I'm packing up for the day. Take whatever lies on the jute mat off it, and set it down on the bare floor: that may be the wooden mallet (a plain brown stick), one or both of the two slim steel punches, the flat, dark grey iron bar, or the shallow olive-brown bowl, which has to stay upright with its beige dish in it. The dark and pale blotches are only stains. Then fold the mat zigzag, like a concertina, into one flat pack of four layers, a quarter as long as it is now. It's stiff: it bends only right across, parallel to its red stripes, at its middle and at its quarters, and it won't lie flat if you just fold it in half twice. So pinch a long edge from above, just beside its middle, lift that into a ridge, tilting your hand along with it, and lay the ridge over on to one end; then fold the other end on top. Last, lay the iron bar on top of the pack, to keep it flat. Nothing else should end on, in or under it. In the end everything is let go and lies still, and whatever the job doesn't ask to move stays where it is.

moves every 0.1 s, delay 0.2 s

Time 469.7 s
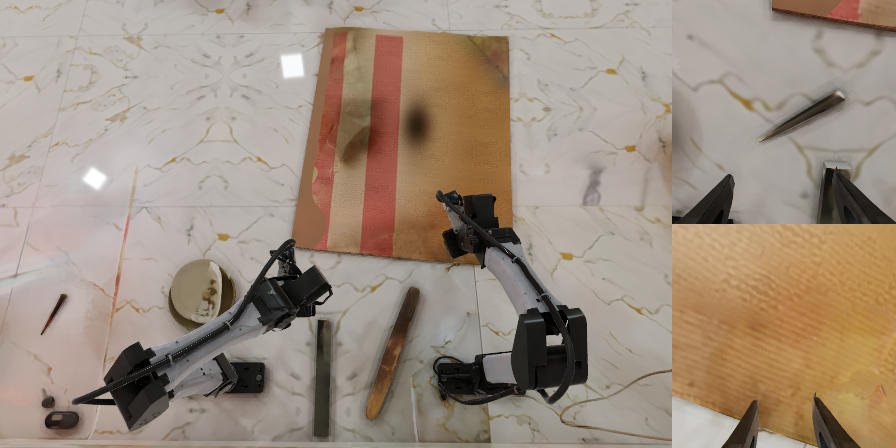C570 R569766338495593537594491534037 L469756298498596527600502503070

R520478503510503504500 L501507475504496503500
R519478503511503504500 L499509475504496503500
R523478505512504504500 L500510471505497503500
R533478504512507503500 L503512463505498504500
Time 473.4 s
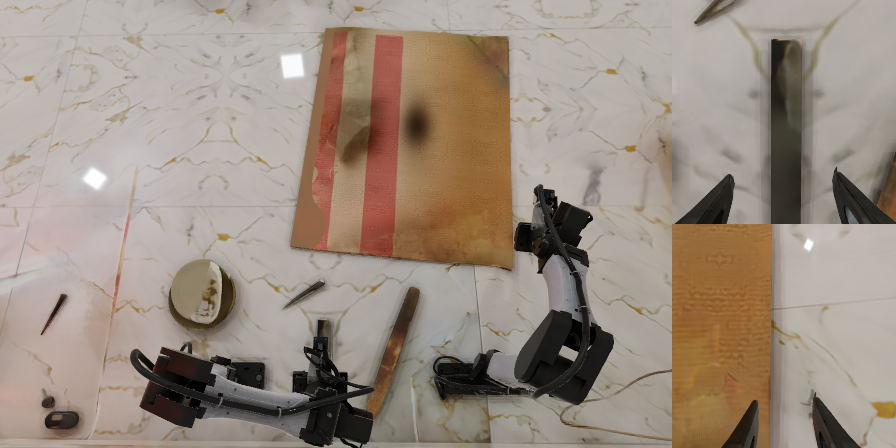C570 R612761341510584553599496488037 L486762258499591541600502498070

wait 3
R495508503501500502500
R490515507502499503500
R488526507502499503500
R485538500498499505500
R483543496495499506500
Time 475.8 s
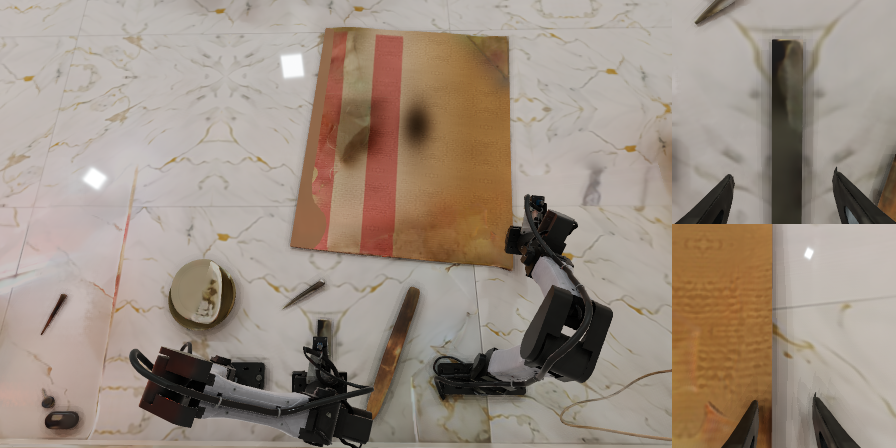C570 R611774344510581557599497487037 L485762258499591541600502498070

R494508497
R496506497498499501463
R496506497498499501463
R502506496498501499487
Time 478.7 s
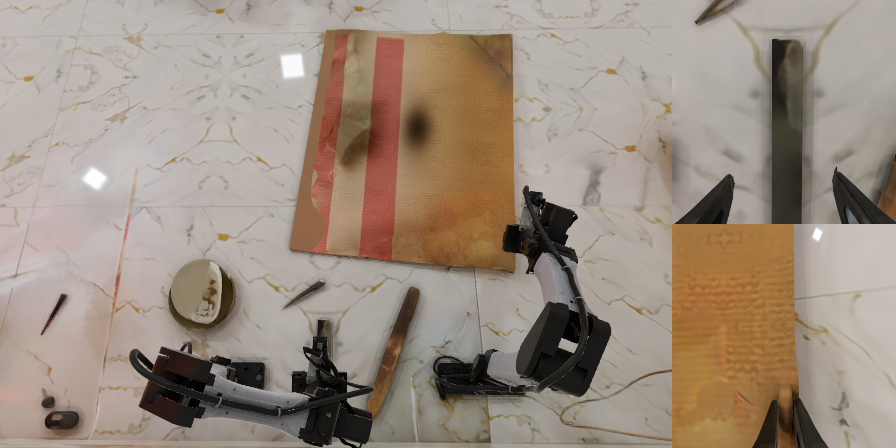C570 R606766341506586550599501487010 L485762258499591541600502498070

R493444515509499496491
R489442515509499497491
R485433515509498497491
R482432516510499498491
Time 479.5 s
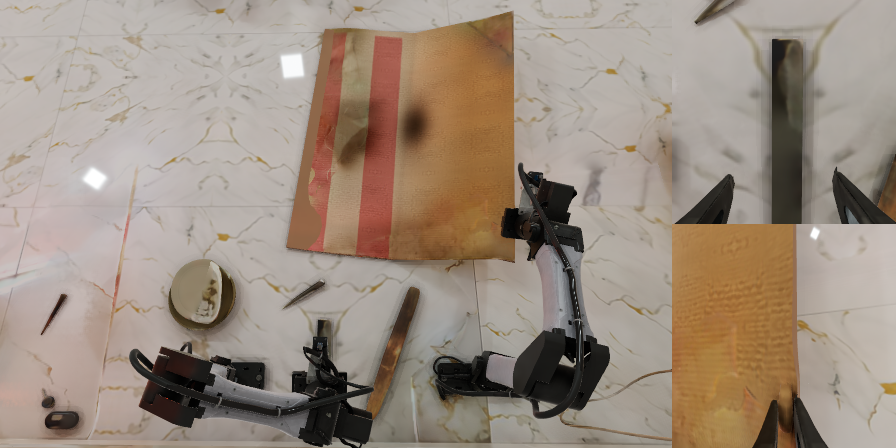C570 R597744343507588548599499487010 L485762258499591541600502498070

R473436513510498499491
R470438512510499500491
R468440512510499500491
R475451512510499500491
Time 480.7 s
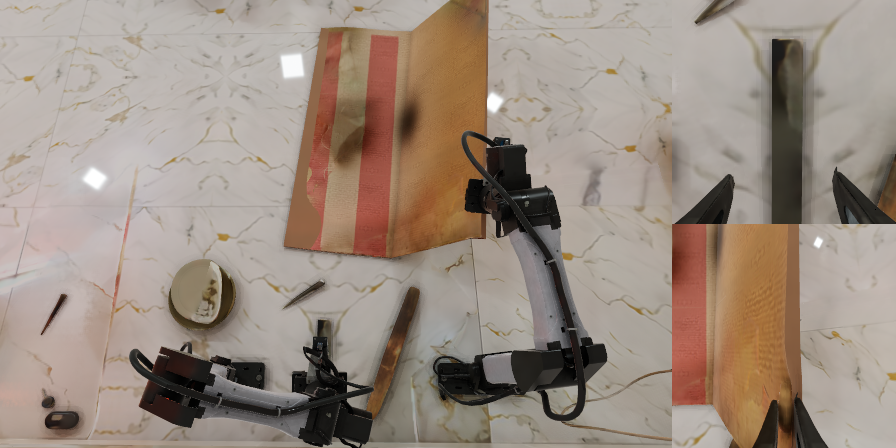C570 R570716348508587550599499487010 L485762258499591541600502498070

R461465511508500505491
R458469511508500506491
R456472510507500507491
R461476509507500507491
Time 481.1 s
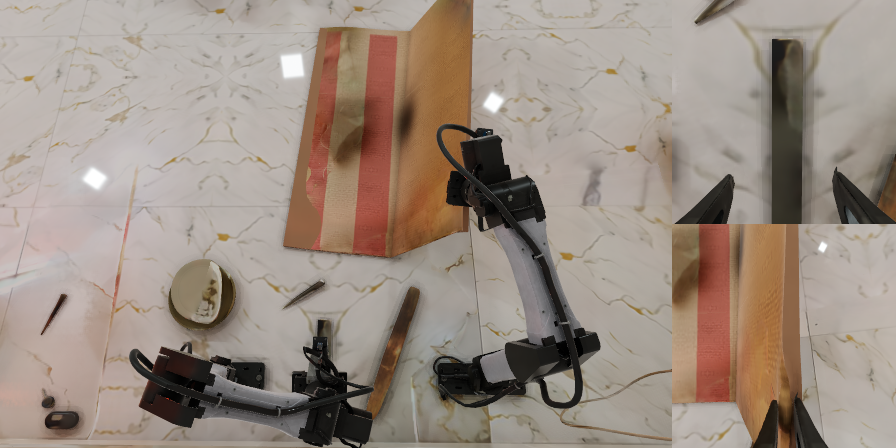C570 R559710349506585552599501488010 L485762258499591541600502498070

R460481509506501507491
R458484509504500507491
R462487508504500506491
R462492508503500506491
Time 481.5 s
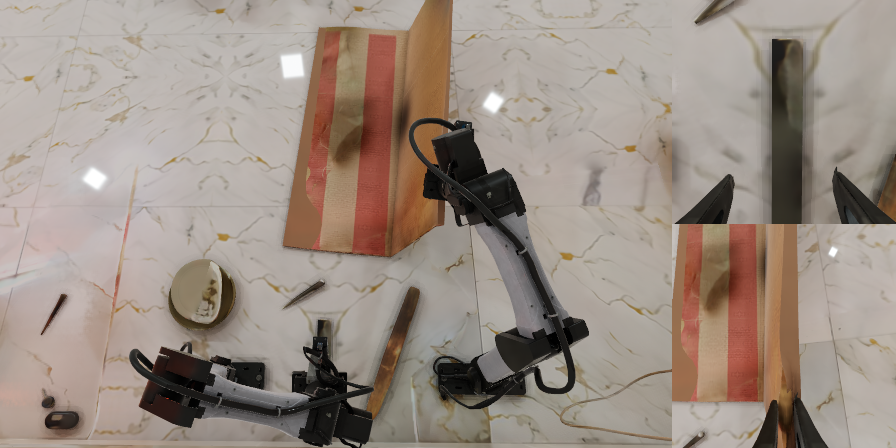C570 R545706351500584555599508488010 L485762258499591541600502498070

R460496508503500506491
R457498508502501505491
R457502508502501505491
R458506508501501504491
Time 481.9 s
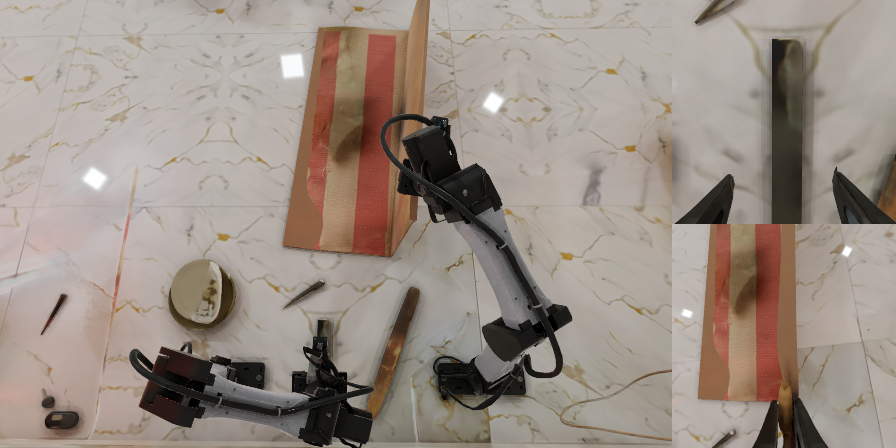C570 R532704353493582557598516488010 L485762258499591541600502498070

R473507507
R473510507501501500491
R471514507501500500491
R465517508500501500491
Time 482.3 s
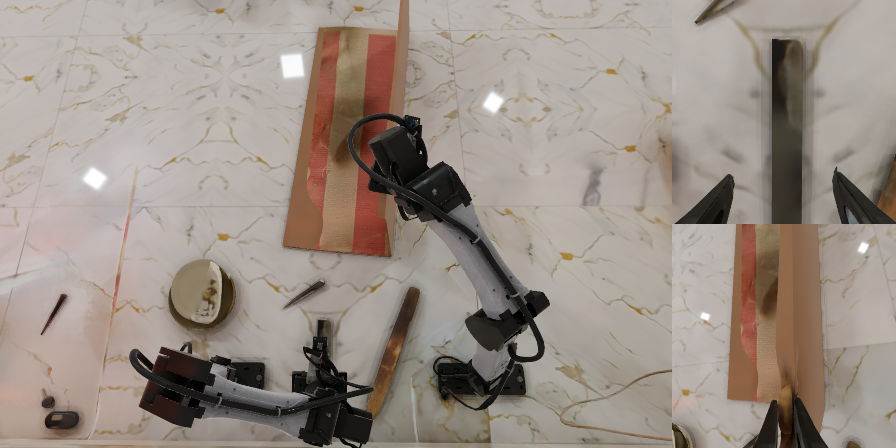C570 R519705354487581558597523488010 L485762258499591541600502498070

R478514506
R480517506500501497491
R478518506
R484517505500501497491
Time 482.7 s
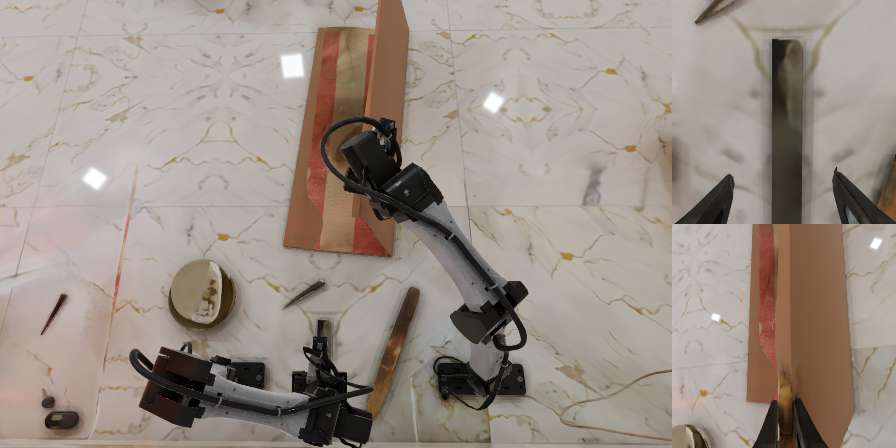C570 R507709356484580558595528489010 L485762258499591541600502498070

R482521506500501497491
R480520506
R475523508501503499491
R484515507501503499491
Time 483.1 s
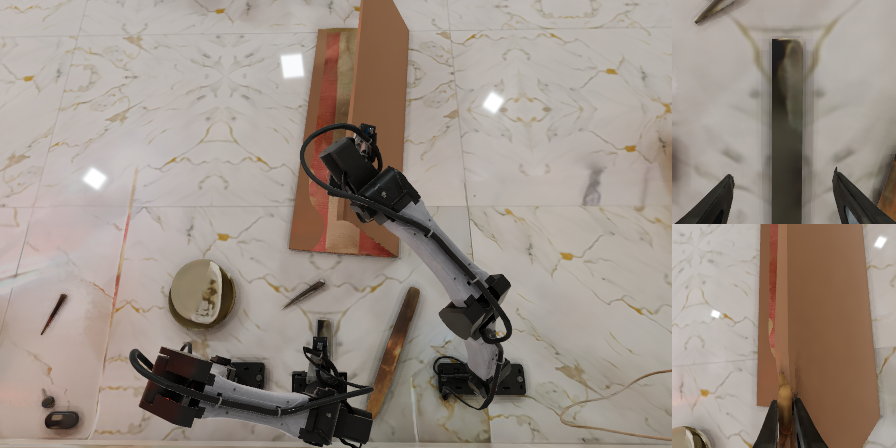C570 R498716356483580557596526491010 L485762258499591541600502498070

R485513507501504500491
R482511507502505502491
R487505508503505503491
R486509509503506503491
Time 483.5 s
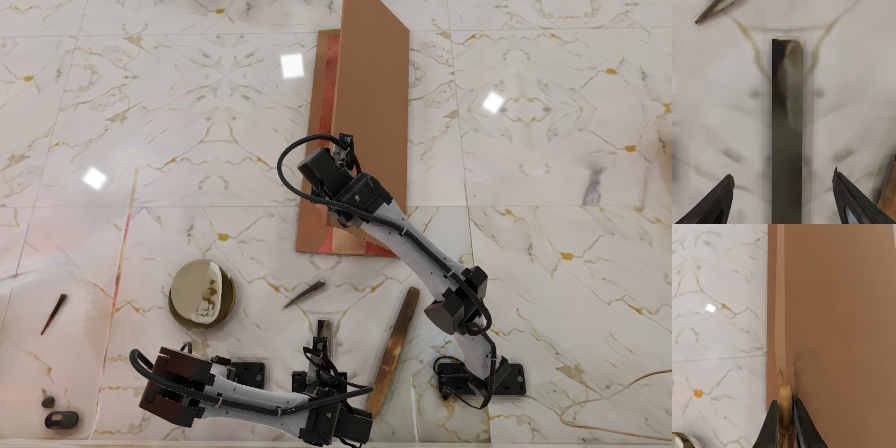C570 R489726356485582555597523493010 L485762258499591541600502498070

R484511510503506503491
R480517510503506503491
R480522511503506502491 L500506500
R482521511503506503491 L500513500499499500500
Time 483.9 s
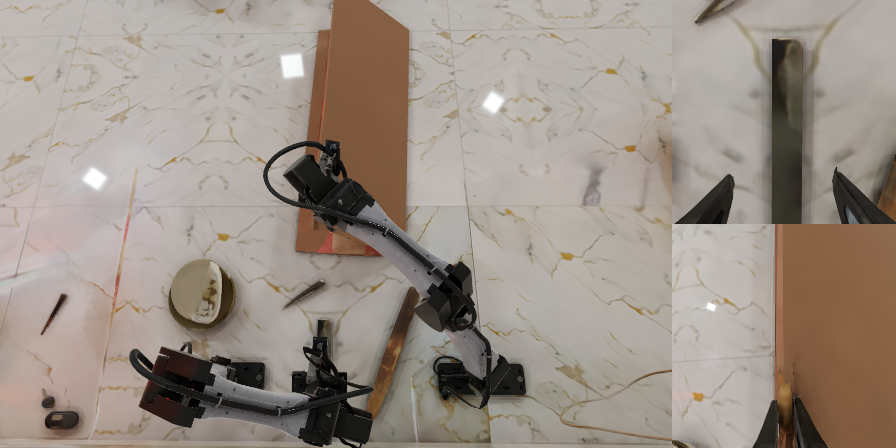C570 R481735357485582555597523493010 L485762258499591541600502498070

R490509510504506503491 L499512500
R491510510504506504491 L498515500
R490516509504506504491 L498520500500500502500
R487523509504505503491 L497524500
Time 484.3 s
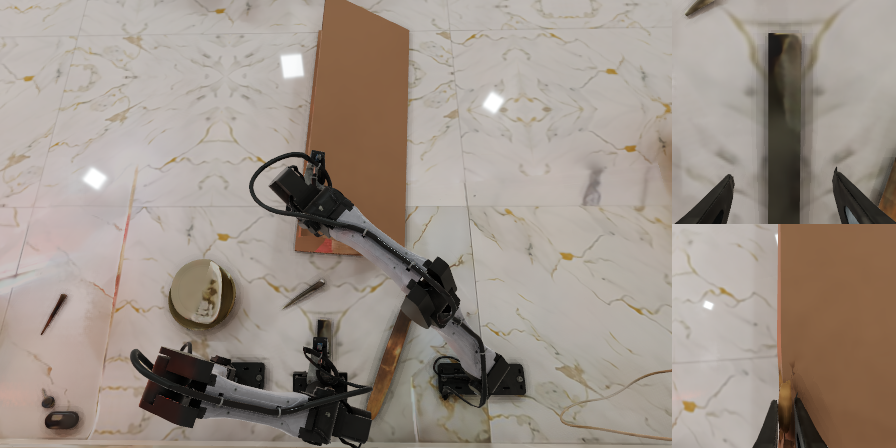C570 R475744358485582555597523492010 L486765258502592540600499498070

R489528508503505501491 L495523501500500503500
R490529508503505500491 L496521500500500503500
R495516507504505501491 L495515501500500503500
R496515507504505502491 L495514501500499504500
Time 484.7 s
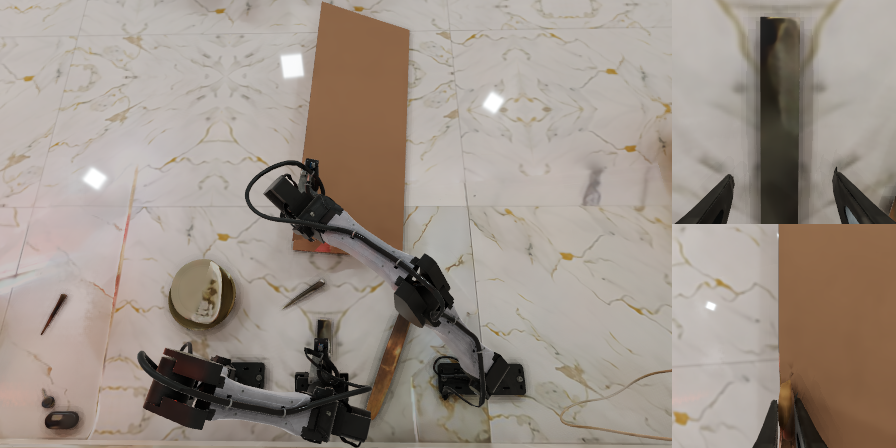C570 R470757358485582555597524492010 L487771257503592539600497498070

R497513506504504502491 L496513500500499504500
R498508506503504501491 L497512501500499504500
R498508506503504501491 L496512501500500503500
R498506506504504502491 L496511501
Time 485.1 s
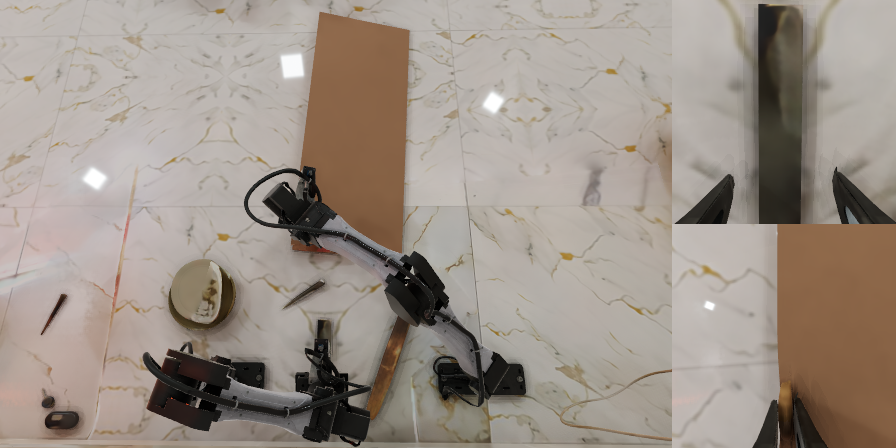C570 R469765359485582555597524491010 L487773257502592539600498498070

R498507506504504502491 L495511502500500504500
R499502506503504502491 L496509501501500504500
R499499506503504502491 L496509501501500504500
R499497506504504502491 L496509502501499503500
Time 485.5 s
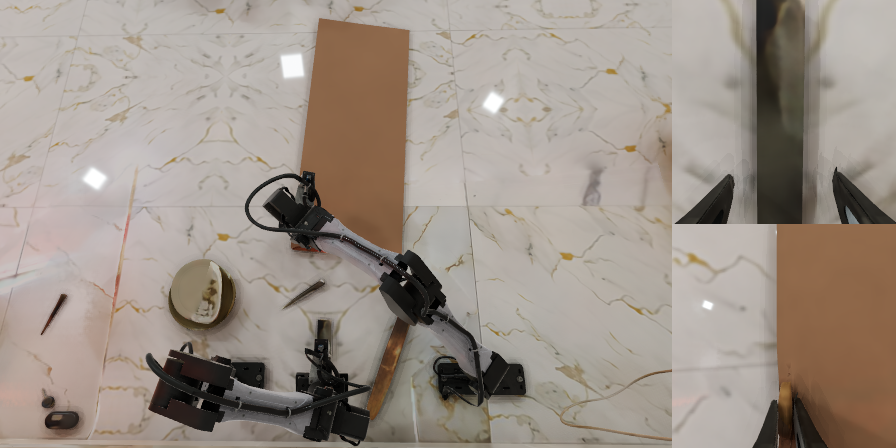C570 R468771359485582555597523491010 L487775257503592539600498498070

R499499506504504502491 L496509502
R499500506503504502491 L496509502501500503500
R498499506503504502491 L496508502501500503500
R498499506503504502491 L496508502501500503500
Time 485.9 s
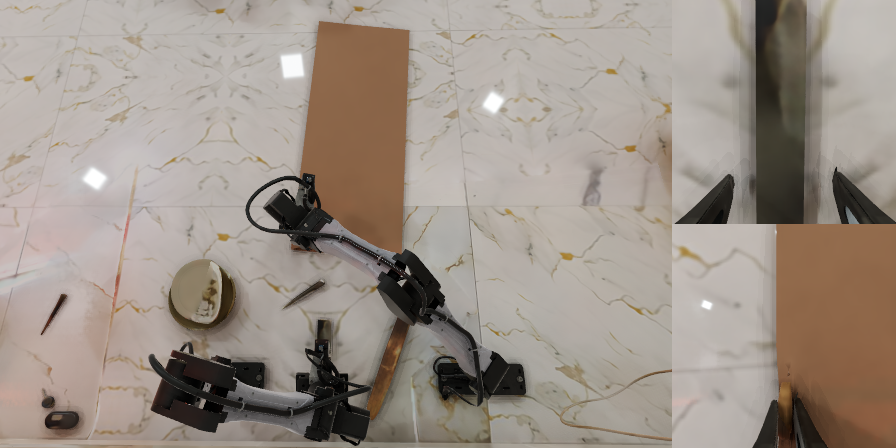C570 R468773359485582555597523491010 L487776257503592539600498498070

R498497505504504502491 L496508502501500503500
R499496505503504502491 L496507502501499504500
R500496505503504502491 L496506502501499504500
R500496505503504501491 L497506501
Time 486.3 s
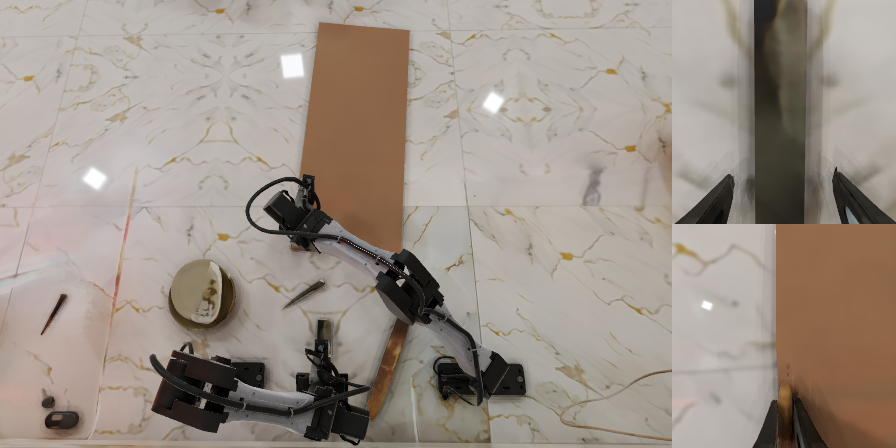C570 R468774359485582556597524491010 L487777257503592539600498498070

R501496505503504501491 L498505501
R501496505503504501491 L499503501
R501496505503504501491
R501496504503503501491
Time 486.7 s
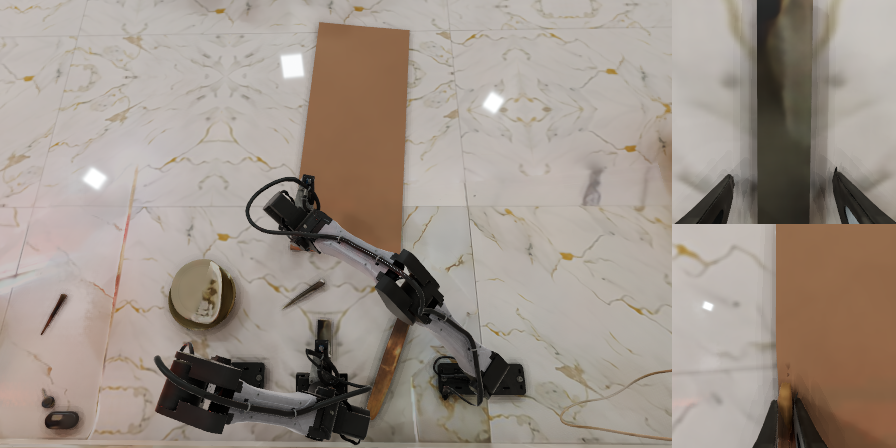C570 R467774359484581556596525491010 L486778257501592539600500498070

R502496504502503500491
R503496504502503500529
R503496504501502500529
R502497503501500500519
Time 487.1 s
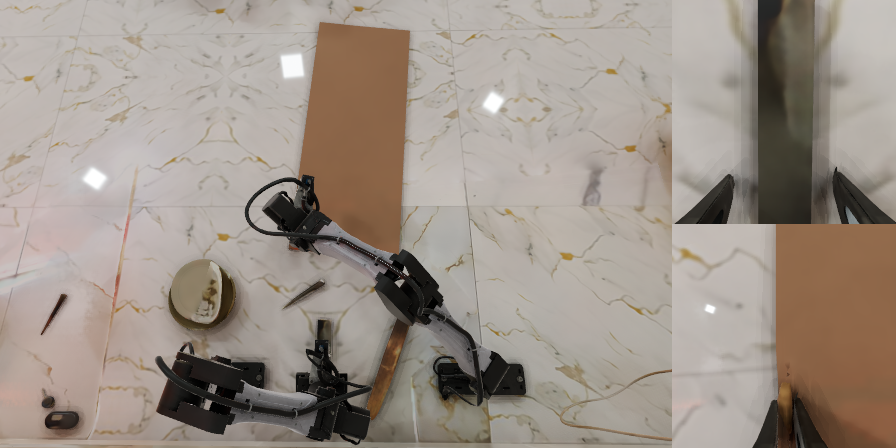C570 R467774359485580558596526489018 L486778257500592539600500498070

R500500499498497499500
R500500498498497499500
R499500498498497500500
R498500498498497500500
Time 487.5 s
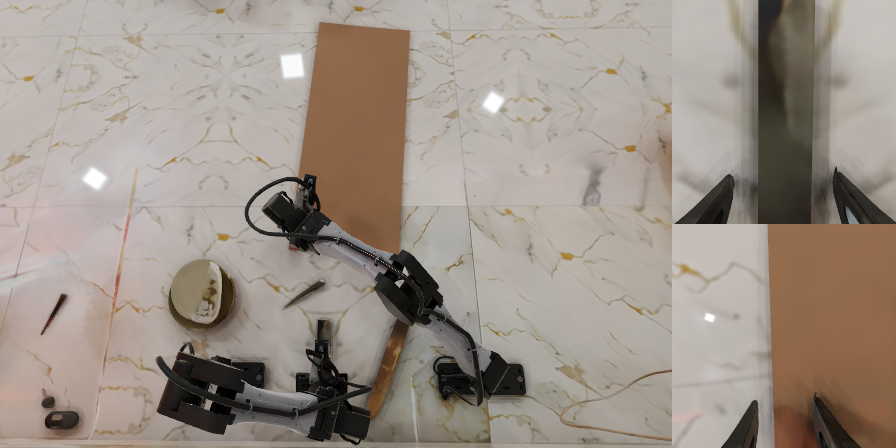C570 R468773360487579560596526486037 L486778257500592539600501498070

R497500498498497500500
R497500498499497500500
R496499499
R497500499
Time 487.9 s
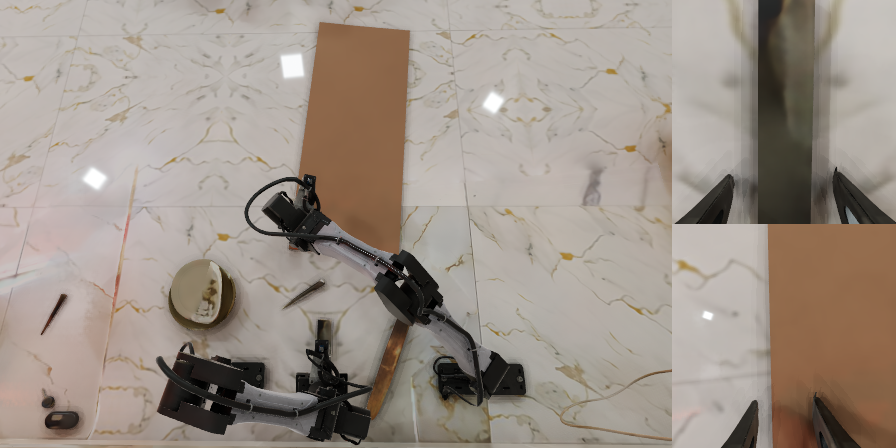C570 R468773360487580559596525488037 L486778257500592539600501498070

R497499500
R498499500
hold
hold
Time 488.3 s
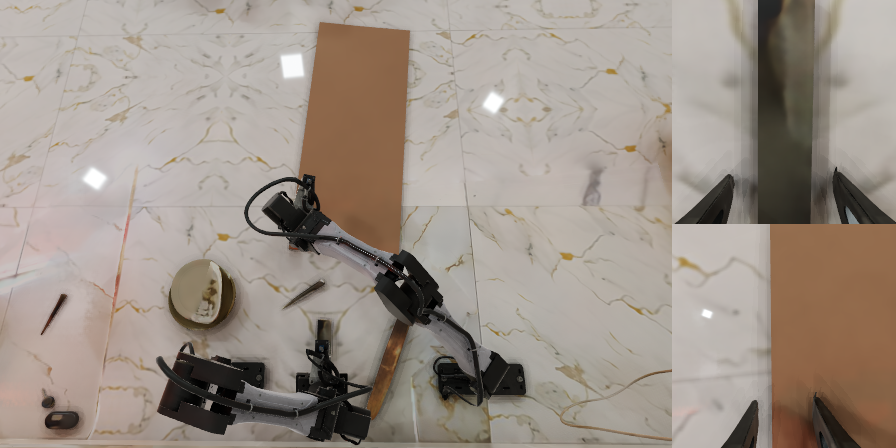C570 R468773360487580559596524489037 L486778257500592539600501498070

hold
hold
hold
hold
hold
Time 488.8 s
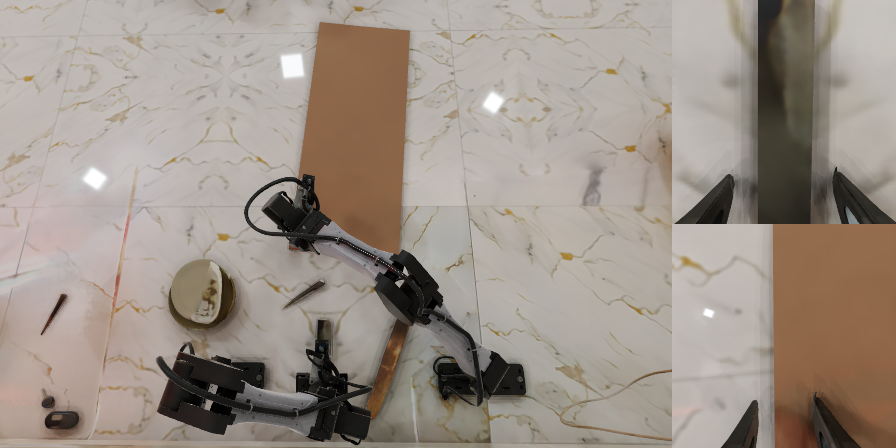C570 R467773360486580559596525489037 L486778257500592539600501498070

R501488500 L500500500500501500460
R501477501 L500500500500501500460
R503462500 L500500500500500500460
R504449503 L500500500500500500466
R505444503503501502500 L500500500500500500466
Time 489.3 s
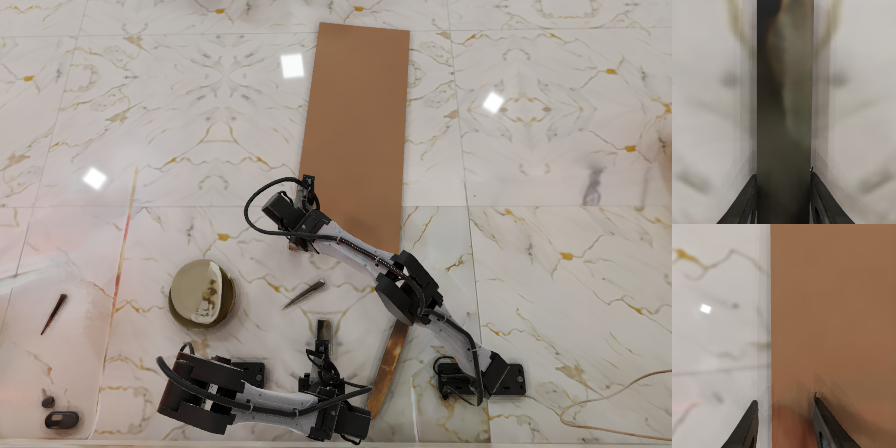C570 R468772358487582555597523489037 L486778257500592539600501498035

R515441501503500502500 L500500500500500500466
R525438500504500503500
R533443498504500502500
R542457494502500499500
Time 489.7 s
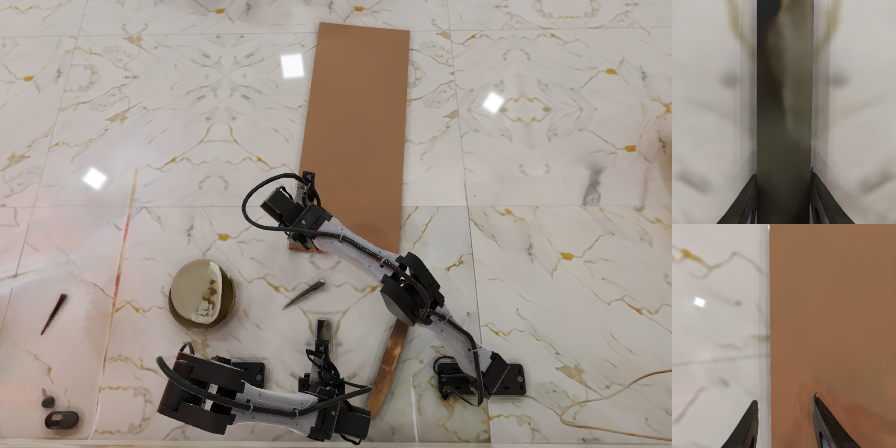C570 R471763356487584553597521489037 L486778257500592539600501498035

R544471491500499498500
R545479489499498497500
R545479489500498497500
R545476489501498497500
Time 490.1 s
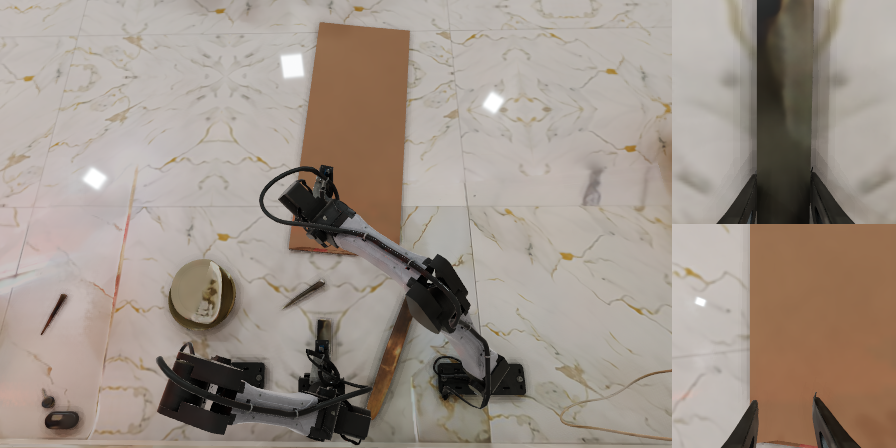C570 R484756353489586550598519489037 L486778257500592539600501498035

R544475489501498498500
R544475490501498498500 L500492500
R545477489500497497500 L500483501
R545479489500497497500 L501476501
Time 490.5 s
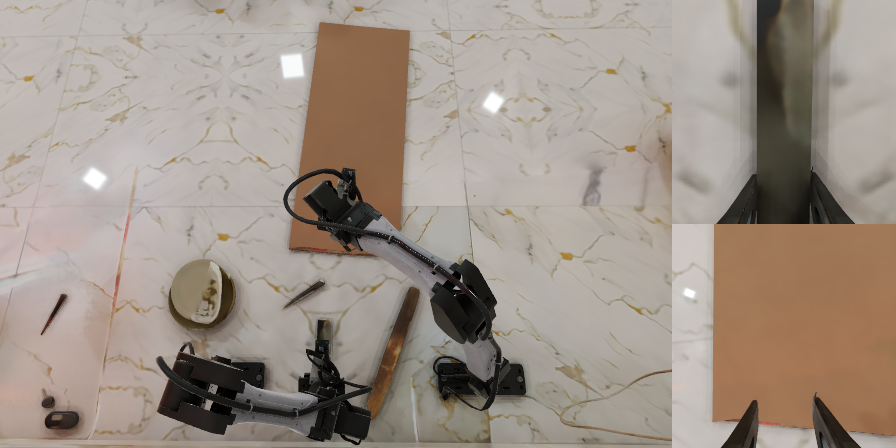C570 R498753349490588547598516490037 L486778257500592539600501498035

R546481487499497496500 L509467508501501495490
R547483485499497496500 L514459516501501493490
R546483485499497496500 L515455523501501492490
R546484485499497495500 L515464534502502493490
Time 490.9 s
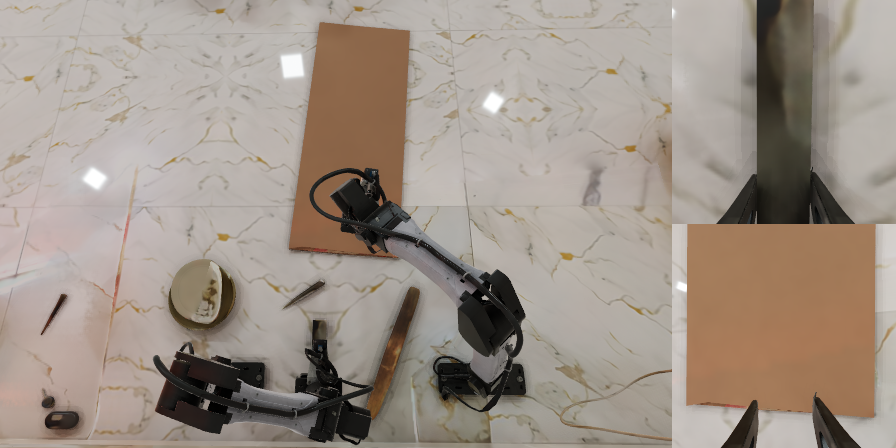C570 R511749346492589544599513491037 L484773258495593537600506499035

R545484485499497495500 L514474542503503494490
R545486485499497495500 L512480548504504496490
R532488489500497497500 L511482535504505496490
R532489489500497497500 L511482536505506496490
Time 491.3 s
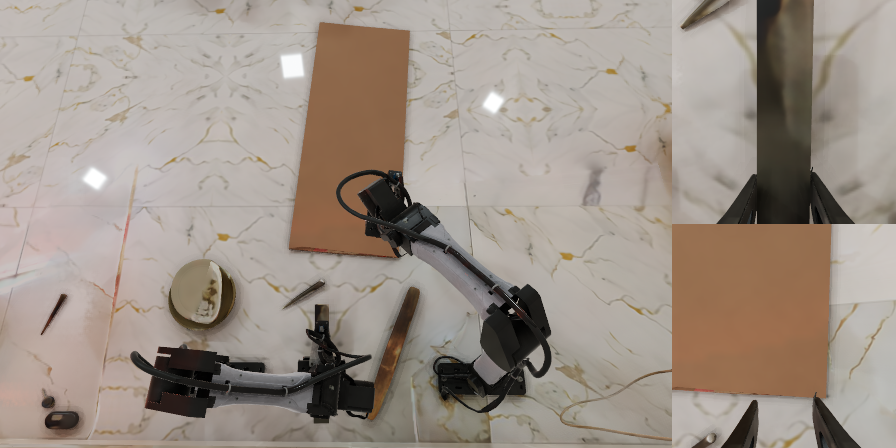C570 R525746341494591541599509493037 L486768268496594535600504502035

R536490486499497496500 L513481541505505495490
R544489483498497495500 L514481550505504494490
R533488488500497496500 L511481538505505495490
R532489488500497497500 L511482538505505496490
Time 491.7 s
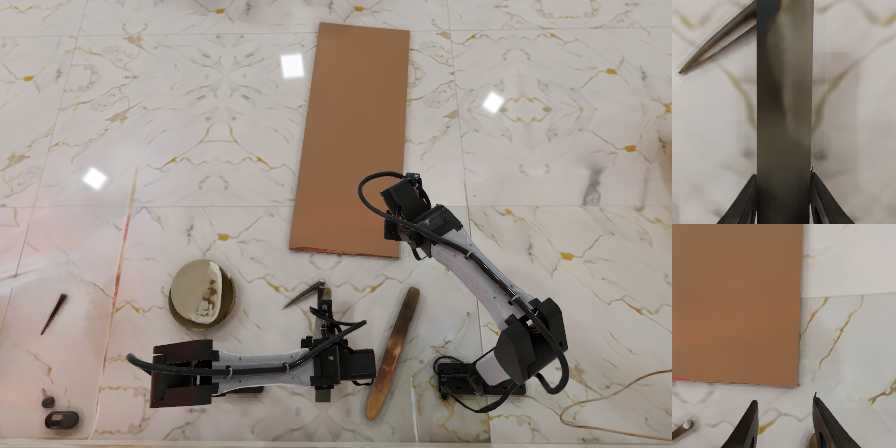C570 R535744338496593538600507494037 L487767280496594534600504500035

R536492486498496496500 L512482541505505497490
R543491483498497495500 L514482550506504496490
R531491488500497496500 L512485539506504497490
R530491487500496496500 L509487538505504499490
